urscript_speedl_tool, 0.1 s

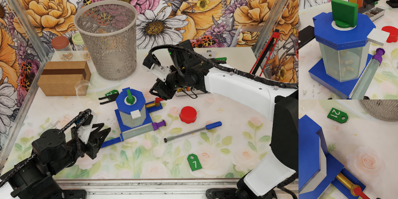R 9 546 471, -58 71 40, 50 -8 86, 55. L -168 577 317, 59 32 74, 78 0 -62, 31. Camera 721, -3 80 60, 100 3 0

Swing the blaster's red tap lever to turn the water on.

speedl(in_tool([-0.159, 0.148, 0.047, 0.68, -0.32, -0.59]), a=5) # right
rq_move(100) # right
speedl(in_tool([0.000, 0.000, 0.000, 0.00, 0.00, 0.00]), a=5) # left
rq_move(174) # left
